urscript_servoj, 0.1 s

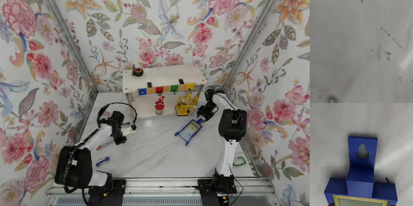R joints -3 128 107 -75 -10 43, 412 -299 57, -8 18 -98, -73 -68 -7, 49. L joints -11 83 52 -51 3 50, 257 250 69, 14 -8 -99, -87 -49 -8, 44. Camera -110 31 878, 64 1 -77, 0 -100 -1
servoj([-0.0599, 2.2308, 1.8760, -1.3010, -0.1748, 0.7457]) # right
rq_move(121) # right
servoj([-0.1866, 1.4444, 0.9062, -0.8906, 0.0549, 0.8754]) # left
rq_move(135) # left

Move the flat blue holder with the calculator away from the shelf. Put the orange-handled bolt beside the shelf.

servoj([-0.0570, 2.2159, 1.8787, -1.2960, -0.1652, 0.7535]) # right
rq_move(118) # right
servoj([-0.0310, 1.4096, 0.8776, -1.0101, 0.0918, 1.0938]) # left
rq_move(133) # left
